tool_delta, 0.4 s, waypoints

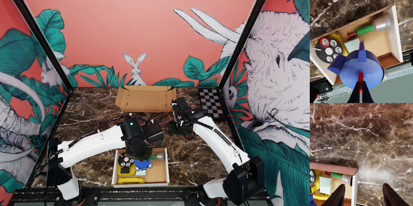R 106 700 393, -16 95 27, 98 14 11, 56. L -55 695 260, 5 100 2, 94 -4 -33, 7. Camera 870, 0 77 64, 100 0 0

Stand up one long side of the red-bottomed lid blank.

R542575481492519490499 L489573520501499518493
